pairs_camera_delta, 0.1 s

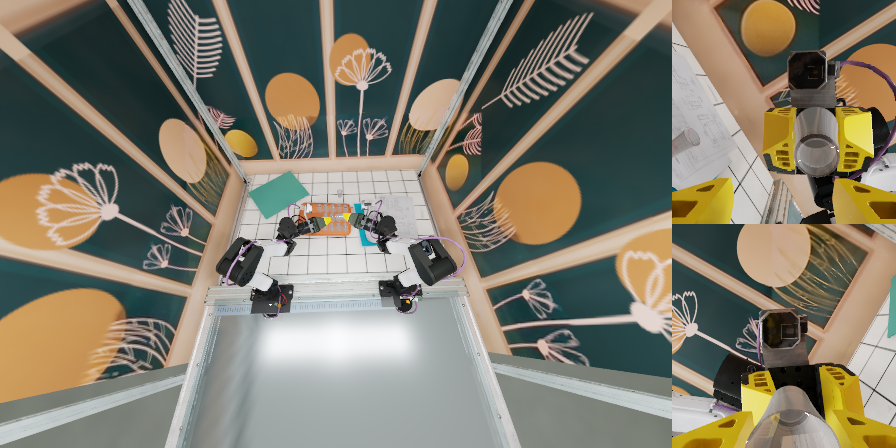R 42 -35 830, -93 -35 4, 5 -2 100, 32. L -36 -19 847, 94 -33 7, 9 4 -100, 44. Camera 946, -2 -49 -87

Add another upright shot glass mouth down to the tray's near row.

R: position x=-3 y=+3 z=-3 rotation rx=-0.8 ry=-2.8 rz=+3.3 grip=-13 | L: position x=-2 y=-7 z=-20 rotation rx=+3.0 ry=+3.3 rz=-5.5 grip=+1
